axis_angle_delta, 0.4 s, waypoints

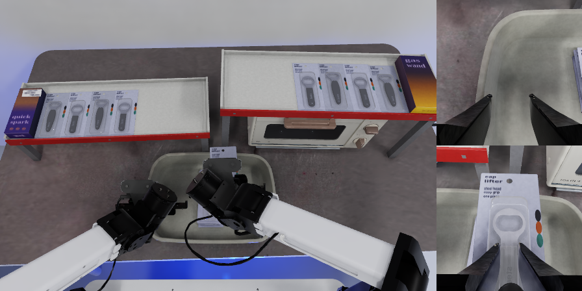R 297 -28 162, 67 3 -74, 4 -100 0, 18. L 283 152 93, 66 1 -75, 1 -100 -1, 36. Camera 1 -6 873, 48 -1 -88, -1 -100 0

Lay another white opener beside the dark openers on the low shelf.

right position: 3.4 -5.3 12.5; rotation: -0.10 0.16 -0.98 1.9; gripper: 0.0
left position: -0.2 -13.3 -2.2; rotation: -0.20 0.21 0.96 1.0; gripper: 3.6
